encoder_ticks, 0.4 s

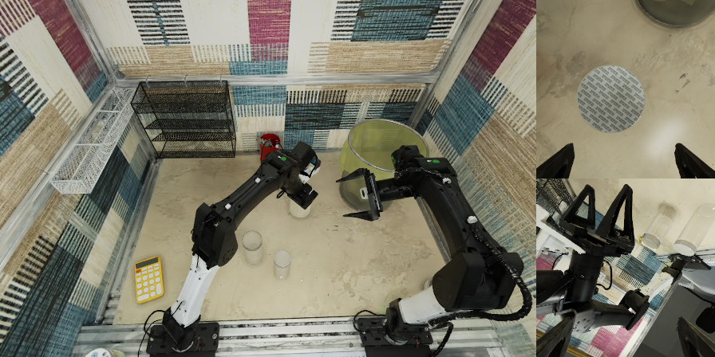R joints -1 86 85 -79 -65 64, 282 -160 295, 9 90 -42, -83 -16 -53, 94. L joints -43 130 131 -68 1 5, 390 -53 165, 26 -28 -92, -74 -67 -1, 93. Camera -120 56 885, 63 -1 -78, -3 -100 -1
2034,3028,3014,1155,1305,2775,94,1559,3522,3534,1278,2060,2109,93

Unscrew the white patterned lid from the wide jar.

2034,3028,3014,1155,1305,2775,94,1564,3571,3587,1334,2049,2061,94
